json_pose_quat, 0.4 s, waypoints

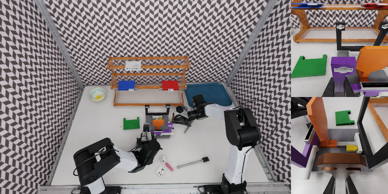R 372 -98 60, 1 86 -51, 100 -2 -1, 17. L 296 71 93, 97 -1 -26, -1 -100 0, 16. Camera -104 64 875, 64 1 -77, -1 -100 -2
{"right": {"position": [0.372, -0.098, 0.060], "rotation": [0.350, -0.621, -0.607, -0.351], "gripper": 0.017}, "left": {"position": [0.296, 0.071, 0.093], "rotation": [0.003, 0.793, -0.003, 0.610], "gripper": 0.016}}

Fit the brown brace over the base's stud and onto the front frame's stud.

{"right": {"position": [0.372, -0.092, 0.061], "rotation": [0.353, -0.619, -0.605, -0.356], "gripper": 0.000}, "left": {"position": [0.295, 0.071, 0.092], "rotation": [0.005, 0.792, -0.001, 0.611], "gripper": 0.000}}
